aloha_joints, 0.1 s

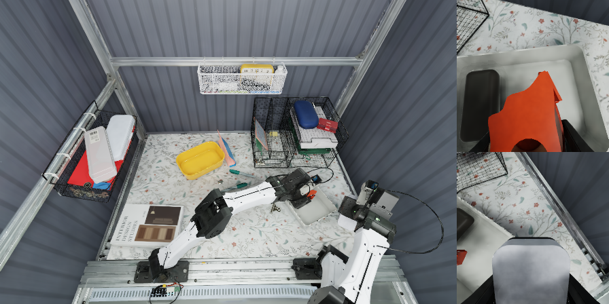R joints -41 40 41 -51 -7 -9, 179 -428 177, 56 -33 -76, -49 -87 1, 59. L joints -65 139 122 -29 4 6, 263 -276 108, 23 -66 -72, -94 -33 0, 57. Camera -123 55 895, 63 -1 -78, -2 -100 0
[-1.129, 2.434, 2.132, -0.514, 0.063, 0.101, 0.63, -0.718, 0.699, 0.712, -0.890, -0.120, -0.149, 0.66]

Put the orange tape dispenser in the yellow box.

[-1.076, 2.112, 1.833, -0.410, 0.052, 0.105, 0.17, -0.718, 0.699, 0.712, -0.890, -0.120, -0.149, 0.21]
